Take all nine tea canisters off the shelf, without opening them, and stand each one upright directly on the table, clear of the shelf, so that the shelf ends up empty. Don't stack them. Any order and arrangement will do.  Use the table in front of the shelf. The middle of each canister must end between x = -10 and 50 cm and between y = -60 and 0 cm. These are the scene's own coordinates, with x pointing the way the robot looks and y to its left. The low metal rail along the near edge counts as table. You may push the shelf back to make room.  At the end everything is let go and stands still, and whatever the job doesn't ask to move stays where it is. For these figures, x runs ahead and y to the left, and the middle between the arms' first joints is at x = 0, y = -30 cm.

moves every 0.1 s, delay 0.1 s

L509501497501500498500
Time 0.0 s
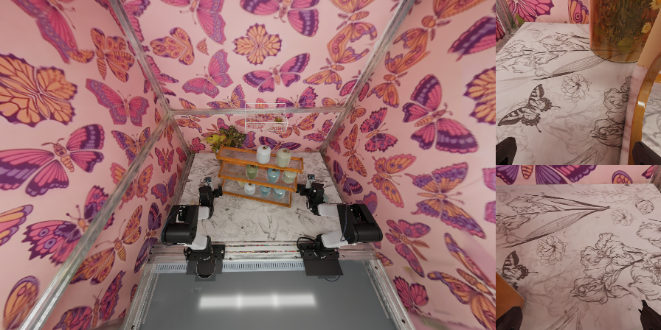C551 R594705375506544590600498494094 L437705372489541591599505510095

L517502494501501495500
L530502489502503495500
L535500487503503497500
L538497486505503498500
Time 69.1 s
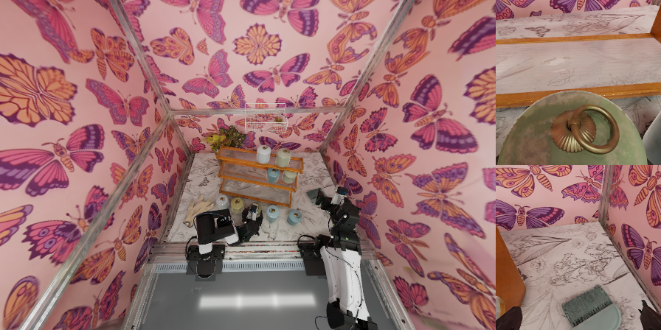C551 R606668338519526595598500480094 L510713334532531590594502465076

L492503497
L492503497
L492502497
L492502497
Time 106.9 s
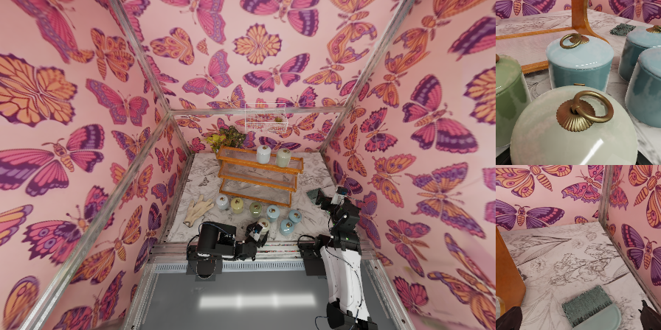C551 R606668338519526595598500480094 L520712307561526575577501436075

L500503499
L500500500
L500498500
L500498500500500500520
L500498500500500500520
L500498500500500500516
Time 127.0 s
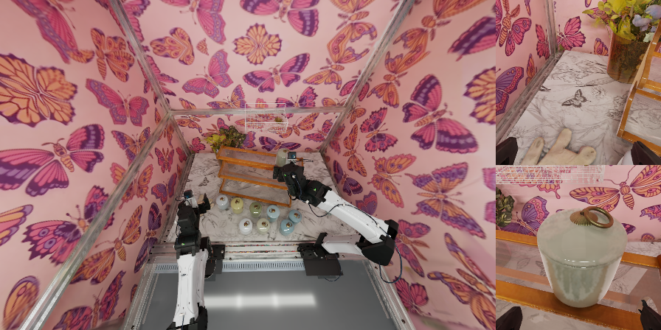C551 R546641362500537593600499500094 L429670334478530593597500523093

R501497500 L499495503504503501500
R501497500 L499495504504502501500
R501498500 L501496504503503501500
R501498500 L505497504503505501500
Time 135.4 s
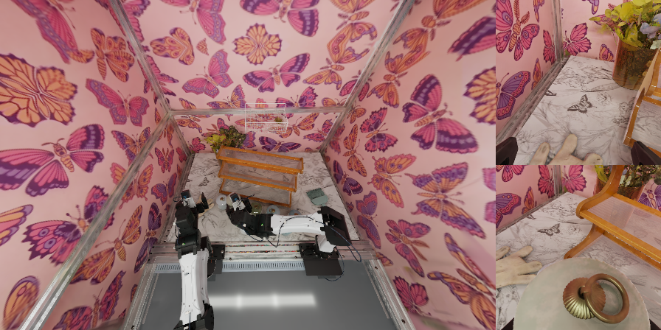C551 R479673328453536580585495552075 L426668334475527593597500526093

R477512490502495507490 L506499502501504500500
R477515490502494506490 L505499502501504500500
R477513493502495507490 L506499502502504500500
R472516493502494508490 L506499503501504500500
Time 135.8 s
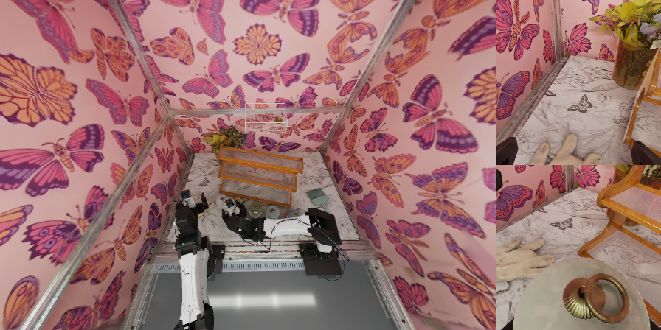C551 R472682325448536578582495557075 L426668334475527593597500526093

R470523492502494507490 L506499503501504500500
R468522493501493507490 L506499502501504500500
R467517495501494508490 L505499502501504500500
R468513497500495509490 L505499502501504500500
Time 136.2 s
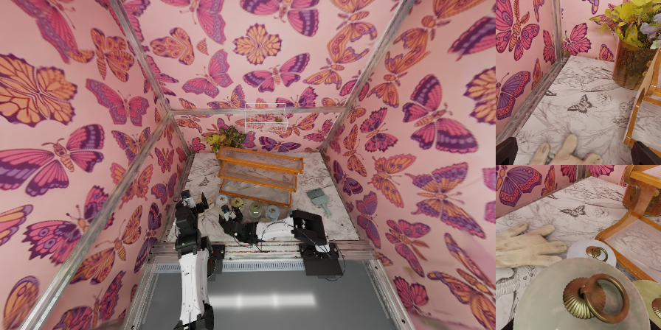C551 R465697323446538575579493561075 L426668334475527593597500526093

R469508498500496510490 L506499503501504500500
R473505498500496510490 L506499503501504500500
R480497498500497509490 L506499503501504500500
R483495499500498509490 L506499502501504500500
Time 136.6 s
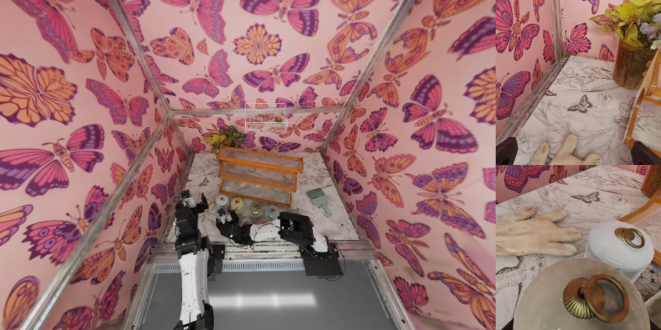C551 R459707323443540572577494564075 L426668334475527593597500526093

R484492500500498509490 L505499502501504500500
R484493500500499509490 L506499502501504500500
R486495500500499508490 L506499503501504500500
R488493501500499508490 L506499503501504500500
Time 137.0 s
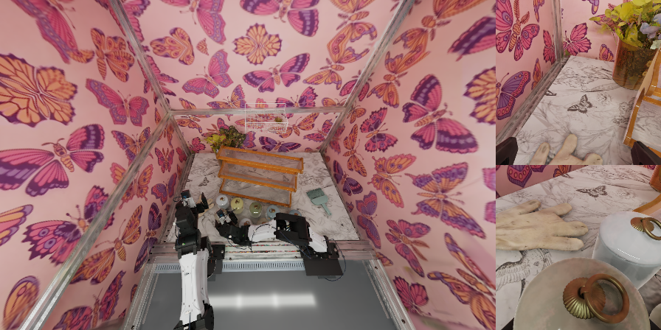C551 R457711322442540571576494565075 L426668334475527593597500526093

R491495501500499507490 L505499502501504500500
R492498500500499506490 L506499502501504500500
R492501500500499505490 L506499503501504500500
R493502500499499504490 L506499503501504500500
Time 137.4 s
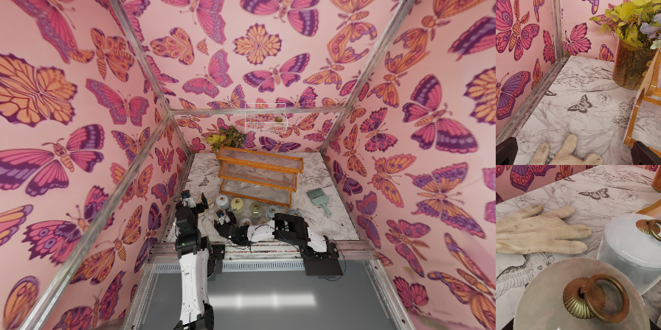C551 R456711322441538571576496565075 L426668334475527593597500526093

R495503500499499503490 L505499502501504500500
R496505500 L505499502501504500500
R496505499 L506499503501504500500
R497505499 L506499503501504500500
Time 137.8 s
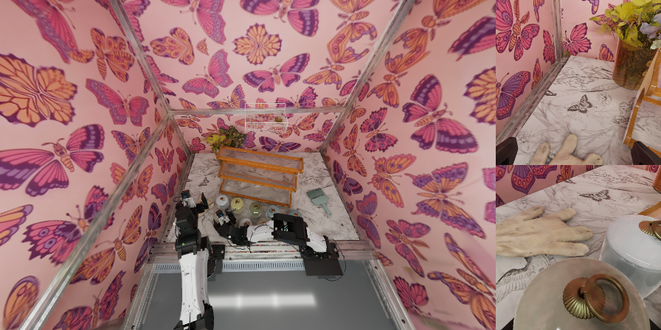C551 R455711322440537571576497565075 L426668334475527593597500526093

R497505499 L506499503501504500500
R498505500 L506499502501504500500
R498505500 L505499502501504500500
R498505499 L506499502501504500500
R497505499 L506499503501504500500
R497505499 L506499503501504500500
R498505499 L505499502501504500500
R498505499 L505499502501504500500
R498505499 L506499503501504500500
R498505499 L506499503501504500500
R498505499 L506499503501504500500
R498505499 L506499502501504500500
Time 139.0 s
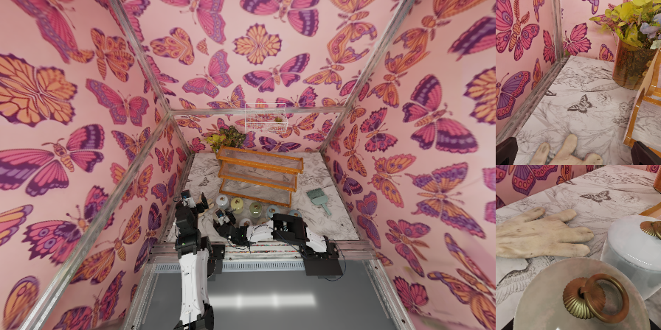C551 R454711322440536571576498565075 L426668334475527593597500526093

R499504499 L506499502501504500500
R500504499 L506499502501504500500
R500504499 L505499502501504500500
R500504499 L506499502501504500500
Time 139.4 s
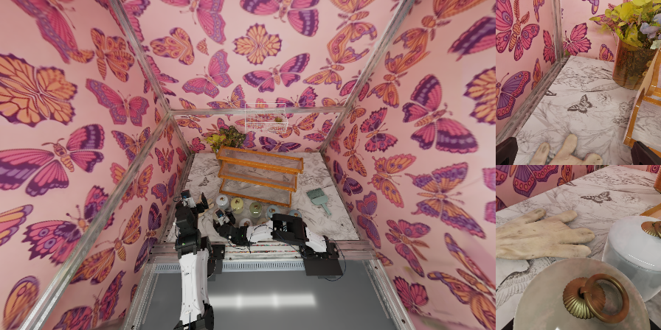C551 R454711322439536571576499565075 L426668334475527593597500526093

R501501499 L505499502501504500500
R502497499499500499490 L505499502501504500500
R502498499499500499520 L505499502501504500500
R502498500499500499520 L505499502501504501500
R502498500499500499515 L504499502501503501500
R502497500 L504499502501503501500
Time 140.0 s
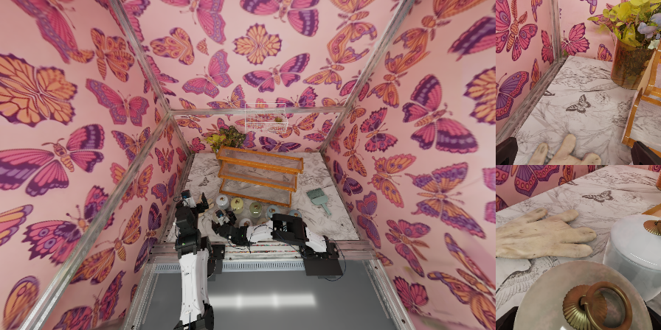C551 R454711322439536570576500566093 L427668334476527593597500525093

R502497500 L504499502501503500500
R502497500 L503499502501503500500
R504489498501499500500 L504499502501503500500
R506482496502499501500 L504499502501503501500
R510465492505497503500 L504499502501503501500
R514447489507496505500 L504499502501503501500
R515424484507495506500 L503499502501503500500
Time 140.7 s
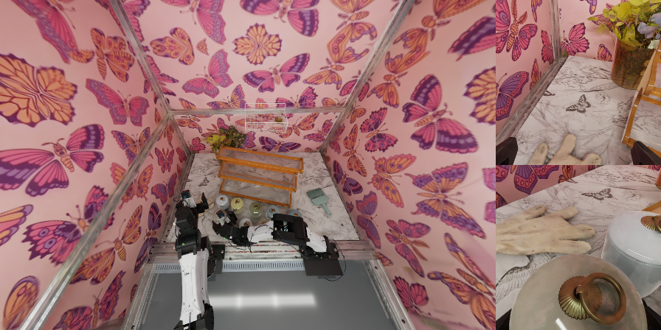C551 R456711321439536570575499566093 L427668334476527593597500525093

R513410482506496507500 L503499502501503500500
R514424483502500502500 L504499502501503500500
R517449486498504495500 L504499502501503501500
R517477492496506490500 L504499502501503501500
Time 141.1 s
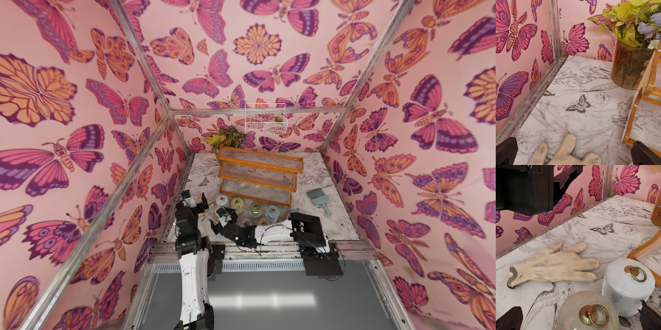C551 R457686316433528568572504569093 L427668334476527594597500524093

R517491496496506489500 L504499502
R517497500497505491500 L503499502
R515493501499504495500 L503499502
R512487501500503498500 L504499502501503500500
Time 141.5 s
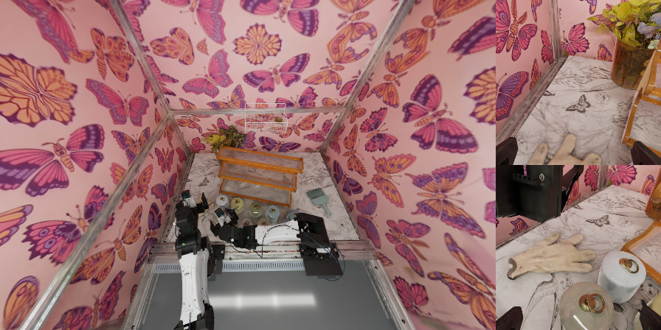C551 R459686314438537569574500567093 L427668334476527594597500524093

R509483501501503500500 L504499502501503500500
R508481501501503501500 L504499502501503500500
R507479501501502502500 L504499502501503500500
R507479501501502502500 L504499502501503500500
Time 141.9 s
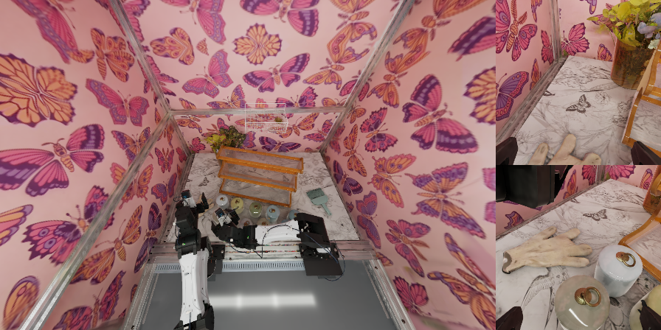C551 R460687314439539569575499567093 L427668334476527594597500524093

R506479500502502503500 L504499502501503500500
R506479501502502503500 L503499502
R506479501502502503500 L502499502
R506479501502502503500
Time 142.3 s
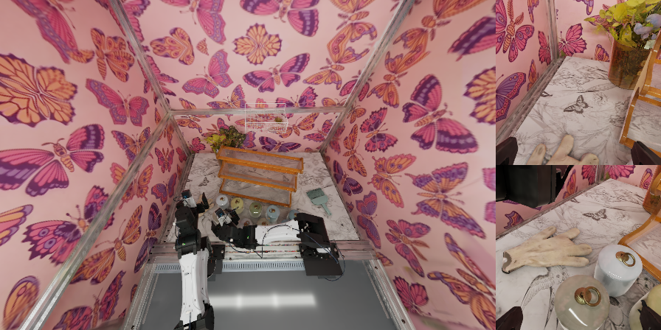C551 R460687314439539569575498566093 L427668334478526594597500523093

R506479501502502503500
R506479501502502503500
R506482500501502502500
R504489500
